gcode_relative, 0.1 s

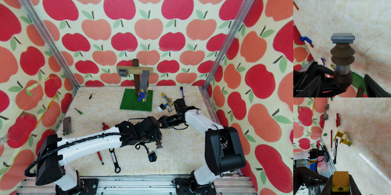R 278 -107 139, -5 87 -49, 32 -46 -83, 24. L 209 -94 156, 32 -46 -83, -4 87 -50, 75. Camera -59 -56 798, 65 0 -76, 0 -100 0

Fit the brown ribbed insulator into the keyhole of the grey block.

T1 G91 G1 X-1.3 Y0.4 Z-0.6 A-0.1 B0.4 C0.2 S0.0
T2 G91 G1 X0.4 Y-2.7 Z-4.7 A-0.3 B0.2 C0.1 S74.3
